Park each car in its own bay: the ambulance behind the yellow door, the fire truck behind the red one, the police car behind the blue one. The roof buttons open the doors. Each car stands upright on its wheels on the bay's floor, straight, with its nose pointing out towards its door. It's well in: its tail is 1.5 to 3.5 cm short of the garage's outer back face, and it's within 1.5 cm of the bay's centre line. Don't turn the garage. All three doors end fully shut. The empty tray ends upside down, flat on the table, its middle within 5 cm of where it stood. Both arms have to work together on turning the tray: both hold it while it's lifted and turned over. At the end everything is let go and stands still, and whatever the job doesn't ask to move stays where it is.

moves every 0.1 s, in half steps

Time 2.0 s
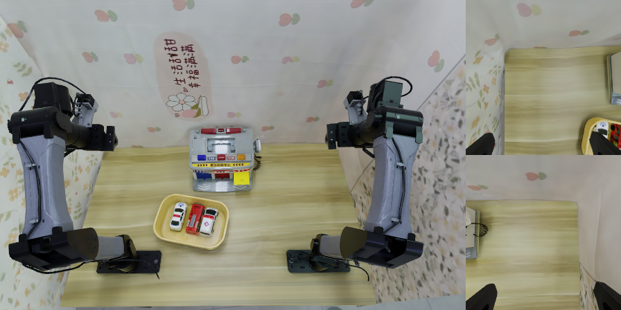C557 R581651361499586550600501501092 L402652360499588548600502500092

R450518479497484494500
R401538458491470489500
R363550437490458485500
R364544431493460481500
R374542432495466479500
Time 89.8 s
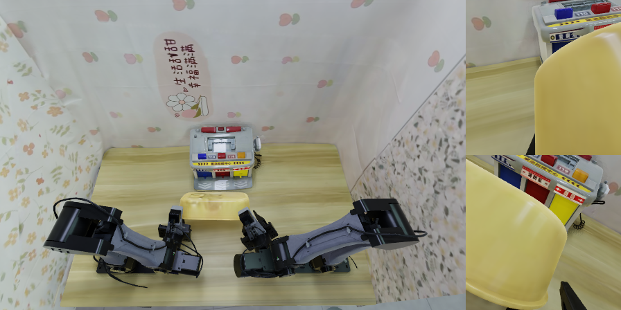C557 R513699321472540587584466543031 L456708330511520597598511486003

R506452438447422412518 L500496500
R498452443448418420515 L500496500
R491456460457416432526 L500496500
R484458468461410442519 L502496500
R471462478467412459525 L502496500
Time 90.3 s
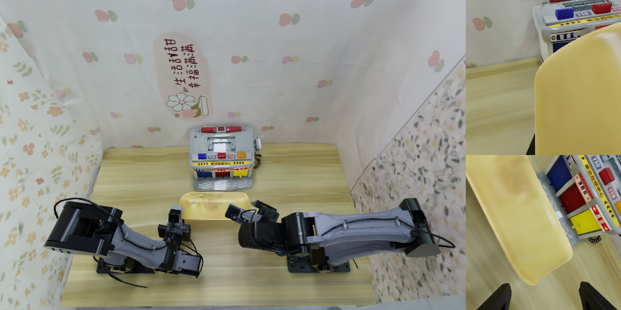C557 R510687318462571560542455579069 L456708330511520597598511487003

R454462484472414472516
R447476491476422485519
R442488494479428491511
R454492484484446498506
R455482476487460508500
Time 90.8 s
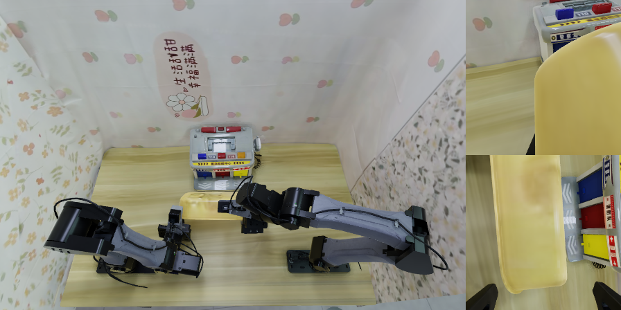C557 R507688321460583539506460591091 L456707330511520597598511487003

R459470474490472517500
R463466479491482519500
R466468481491488519500
R468466483493492519500
R474472486494494517500
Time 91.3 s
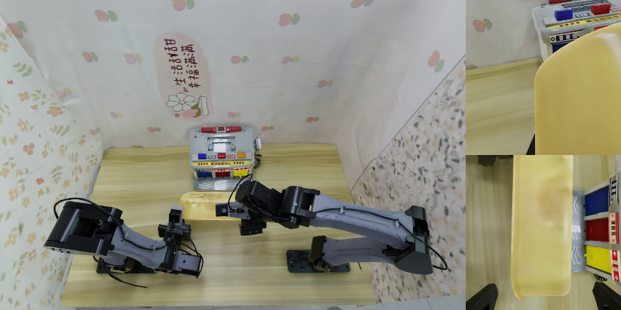C557 R504685319454582534500462593091 L456707330511519597598512487003

R481482489494496511500
R491490493495498507500
R497494495
R500496498
hold
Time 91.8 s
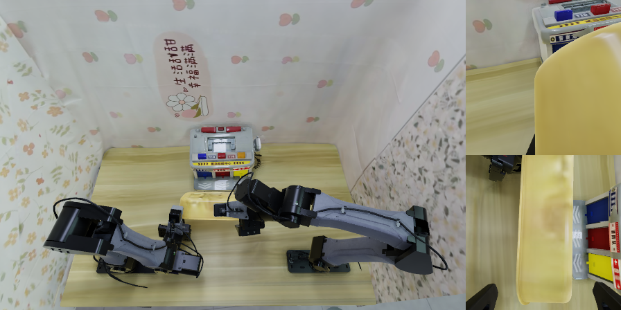C557 R502684318451581530499464593091 L456707330511519597598512487003

hold
hold
hold
hold
hold
hold
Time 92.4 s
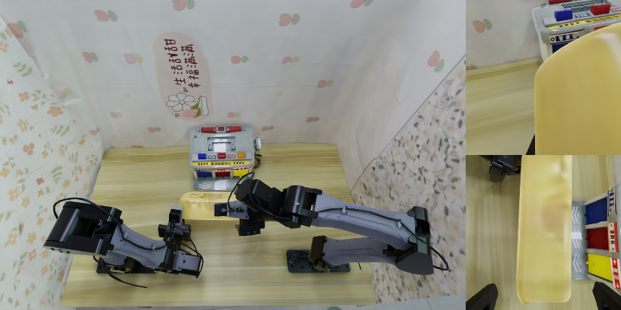C557 R502683318450581531500464593091 L456707330511519597598512487003

R491514507507500511500
R480528513511498524500
R482532512509498521500
R480534515505498507500
R472526516502498498500
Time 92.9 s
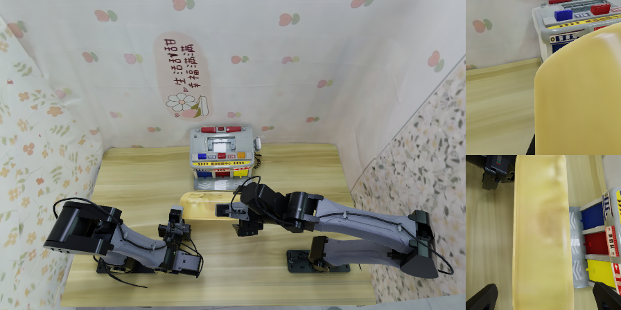C557 R500686319443575534504462592091 L456707330511519597598512487003

R474534515499496492500
R480536511498496488500
R486524510499496492500
R485516508499496492500
R485516508499496492500
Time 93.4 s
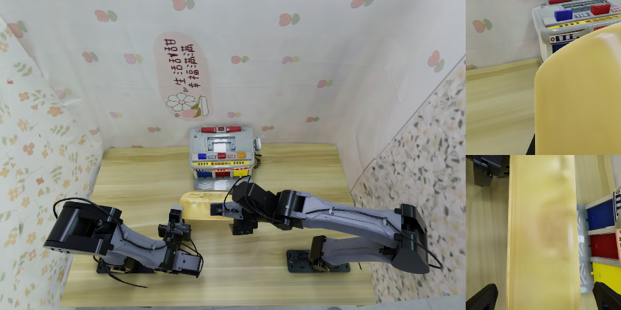C557 R497691321447578532503464593091 L456707330511519597598512487003

R485520508499496492500
R491522507499496492500
R491520507499496492500
R491516507499496492500
R491514505501496494500
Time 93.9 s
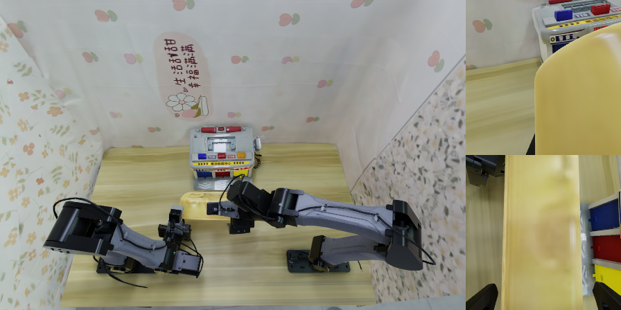C557 R496693322449580532502465593091 L456707330511519597598512487003

R495512503501496494500
R498512502501496494460
R498512502501496494460
R498512502501496494477
R498512502501496496485
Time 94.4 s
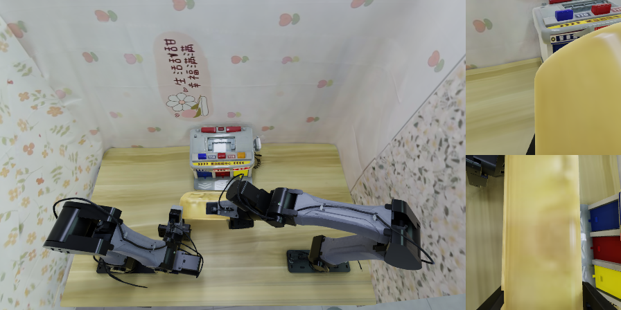C557 R495693322449580532502464593065 L456707330511520597598512487003

R498512502501496496485
R500512500501496496485
R500512500 L502500498500502500532
R500512500 L502500498500502500532
R502510498 L502500500500500500522
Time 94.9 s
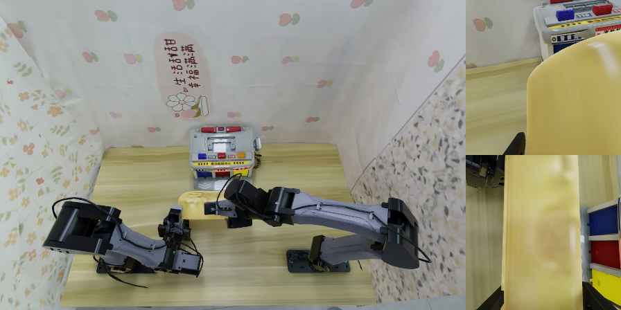C557 R494693323449580532500463593065 L456707330510520597599511487034

R509510495
R511508493
R511508493
R511510493
R511510493
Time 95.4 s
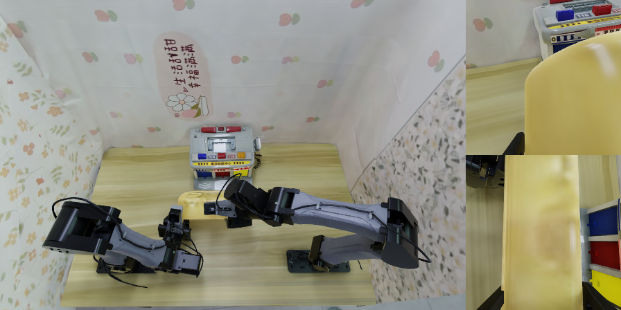C557 R494693323449580532499463593065 L456707330511520597599511487034

R511508495
R511508495
R511508495
R511508495
R509508495
R509508495
R506508497
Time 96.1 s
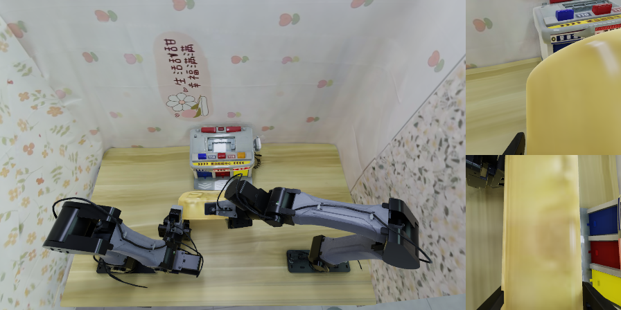C557 R494693323449580532500462593065 L456707330510520597598512487034

R506508497
R505506497
R505506497
R505506497
R505506497
R505506497
R505506497
R505506497
R505506497
R505506497
R505506497
R505506497 L470518482475494503507
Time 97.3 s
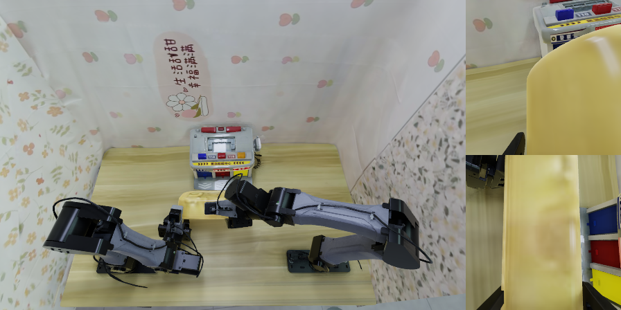C557 R494693323449580532501463593065 L456707330510521597598512487036

R505506497 L440538464449486505507
R505506497 L439534433436492511511
R504506499 L445520412431498515507
R504506499 L459480400430506509506
R504506499 L461448400429508502500
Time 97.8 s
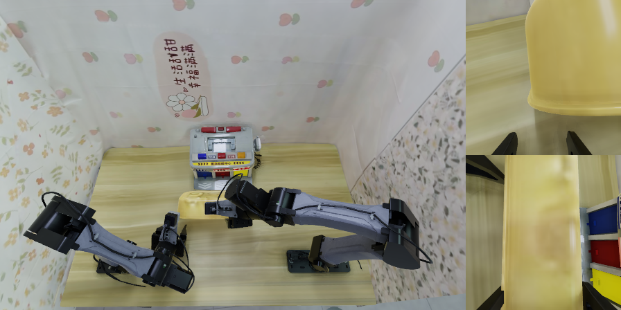C557 R494693323449580532501463593065 L455709315518555582597503477049

R495506493506500497490 L450412423431510505500
R490504486514500498490 L437394445437516516500
R484508482525502497490 L435396489455512522500
R477512477532502500490 L441404518470510526500
R471516474538502501490 L452422552484496530500
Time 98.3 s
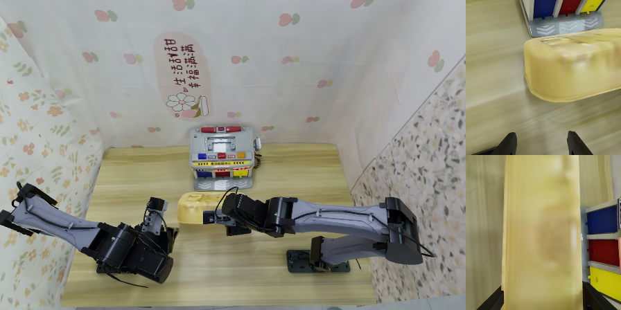C557 R493695319451577541501453588065 L452687309527577557596485475050

R463518473542500504490 L467430566488488531500
R455522474546500504490 L490466575479478533500
R447522475550498507490 L510498576469474536500
R446528479552500507490 L536548576454470526494
R446530479551500509490 L560576575447466507494
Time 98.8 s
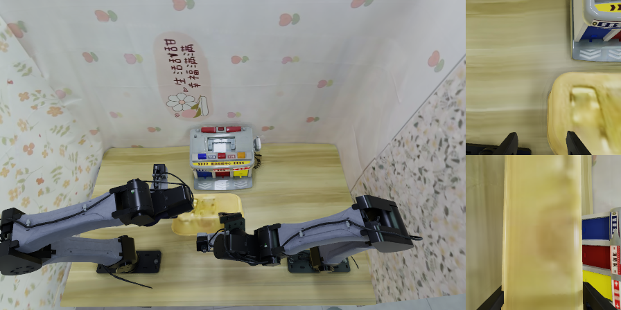C557 R489701312452562562500429571065 L449685327490588547599508506046

R448532481549500511490 L572584564450464485493
R448534479545498510490 L579576555456462470500
R450536479539496509490 L566568533472476468500
R448534479535494509490 L552568519484488472500
R448528479527492508490 L534562503493498479500
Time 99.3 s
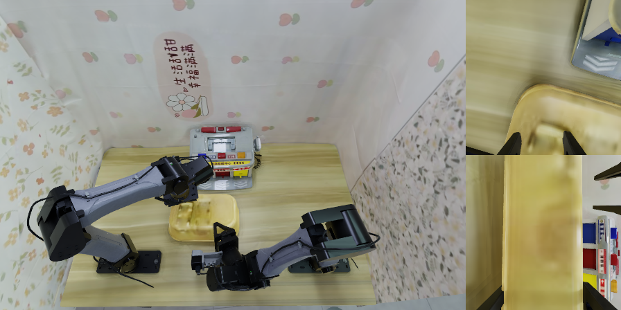C557 R485711310455540580501411545065 L457701337488596525597506524041

R448524479521490509490 L521564497494498485500
R454512482511488508490 L516552498495498489500
R458502484503488508490 L514540500495498489500
R460496484497488508490 L512526500495498491500
R462494483495488507490 L509518495495498493500
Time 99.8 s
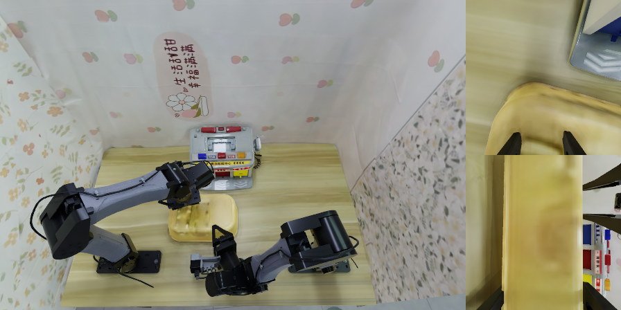C557 R484714310455532583500407536065 L458708337491596525597503524041

R462496483495488507490 L505514495495500493500
R462496483495490507490 L503512492495500495500
R464494485495490507490 L501512490495500495500
R466494485493490507490 L501510490495500495500
R470492486493492507490 L501510492495500495500
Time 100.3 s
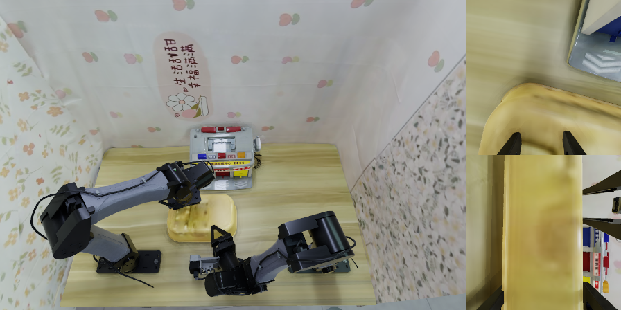C557 R483714310455531583499406535065 L458708338491596525597502524041

R470492486491492509490 L501508490494500497500
R472492486491492509490 L499508492
R476494487491494509490 L501508492
R478494487491494509490 L501508490
R483496490493494507490 L501508490
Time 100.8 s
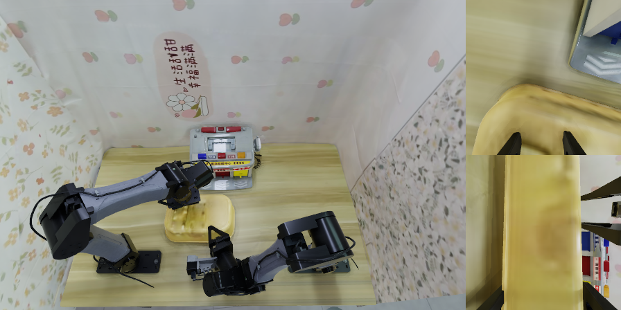C557 R481713309453532582500407536065 L458708338491596525597502525041

R489498492495496505490 L501508490
R491498493495496505490 L501508490
R493500493495498505490 L504508488
R495500493495498503490 L504508488
R497500495 L504508488
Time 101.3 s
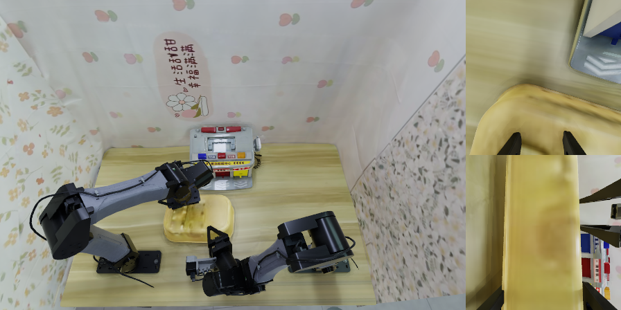C557 R480713309452532582500407537065 L458708338491596526597502525041

R497500495 L504508488
R497500495 L504508488
R497500495 L504508488
R497500495 L504508488
R497502495 L504508488
R497500495 L504508488
R497500495 L504508488
R499502496 L504508488
R499502496 L504508488494500497500
R499502496498498502514 L504508488494500497500
R499502496498498502509 L504508488494500497500
R502498500500502502506 L504508488
R519482523512516504500 L503502496
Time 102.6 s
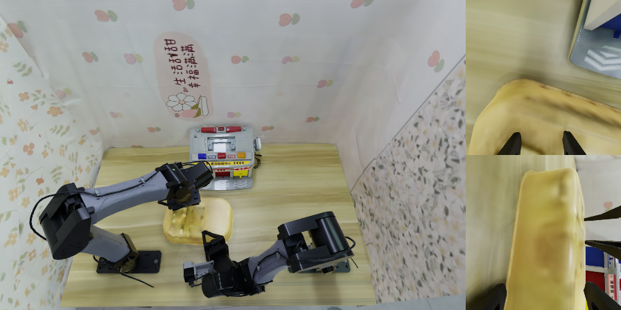C557 R476716304444539573496411545074 L458709337493597523597501525041

R526480528516518502500
R528480530518520502500
R528480530518520502500
R539480509518510500500
R550480491518502498500
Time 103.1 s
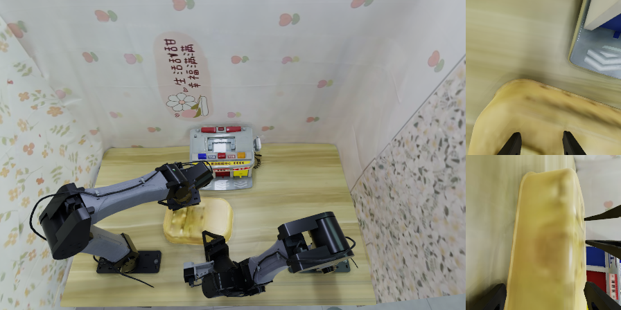C557 R477716303444539573497411545074 L458709337493597523597501525041

R558482474519494497500
R559482466516490498500
R547474478514494502500
R540464489511498506500
R528432504505504519500 L500476500
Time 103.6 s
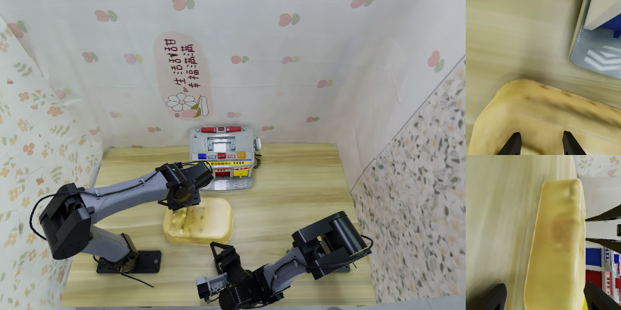C557 R484716295437539567490410543074 L458709337493597523597501525041

R521402509500508532500 L500454500
R514382514496512542500 L492430497
R511380520494514544500 L486412500
R513398526497516536500 L464402497
R514412530500518530500 L441400492
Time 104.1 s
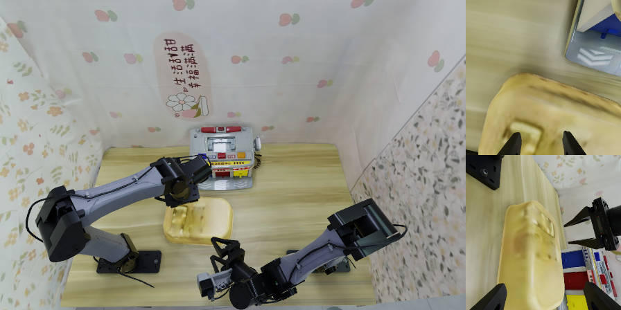C557 R483698293428530563509414551074 L459702336494598521597500525041

R514440530503518521500 L437414489
R515458526506518513500 L447432489501504504500
R515468526507518509500 L461448493501504506500
R515468526507518509500 L468456496501504504500
R515468526507518509500 L474456498504504503500
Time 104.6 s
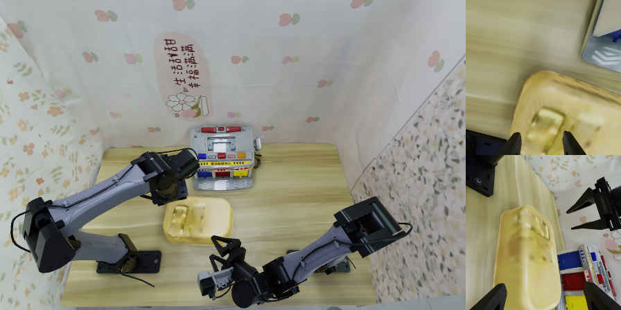C557 R483694293427528562513416553074 L450694334493598520596502526041

R513468526507518509500 L476454501506504501500
R513470526507516509500 L478452501506504499500
R511474522507516507500 L478452501506502499500
R510480517507512505500 L482456502506502499500
R507486511506510503500 L486462502506504499500
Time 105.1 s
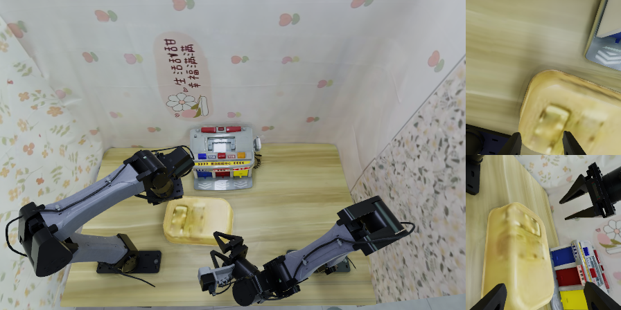C557 R485691296429524567518415550074 L448691334493598520597502526041

R503490506504506503500 L487466504508504499500
R500494502 L489468505508502499500
L489468505508502499500
L491470505506502501500
L491472505506502501500
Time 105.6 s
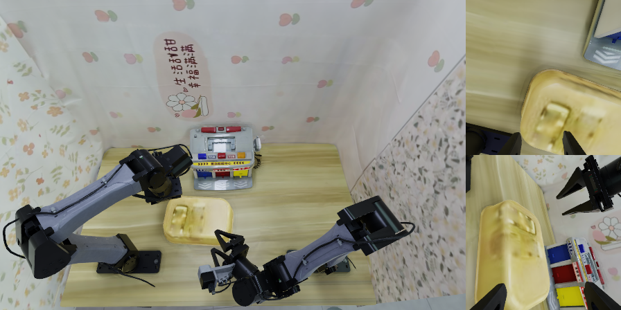C557 R485690297431523569520415548074 L447689334494598520597501525041

R496500497 L493482505
L492492503
L494498503
L495498505
L499498506
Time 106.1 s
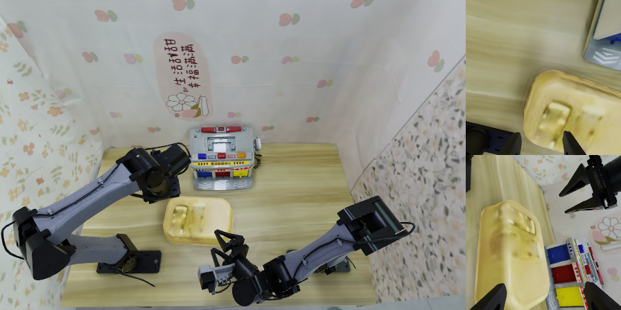C557 R485690297431523569520415548074 L447687334493597522597501524041

L499498504
hold
hold
hold
hold
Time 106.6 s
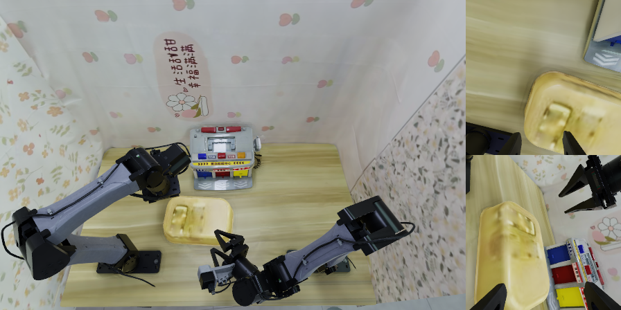C557 R485690297431522569521415549074 L446687334493597522597502524041

hold
hold
hold
hold
hold
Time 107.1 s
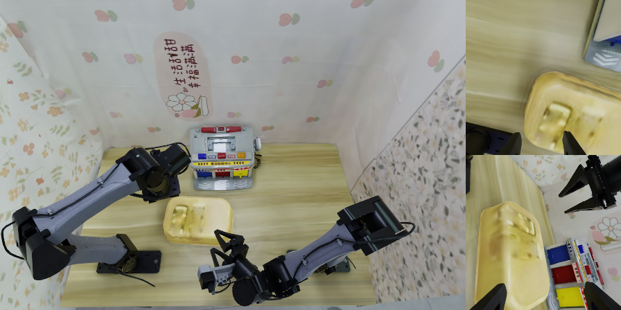C557 R485690297431522569521415549074 L446687334493597522597502524041

hold
hold
hold
hold
hold
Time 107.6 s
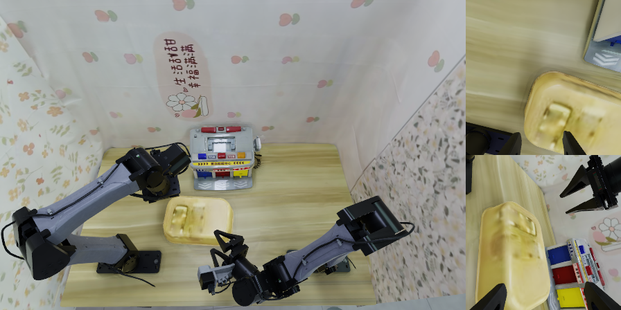C557 R485690297431523568520415549074 L446687334493597522597502524041

done
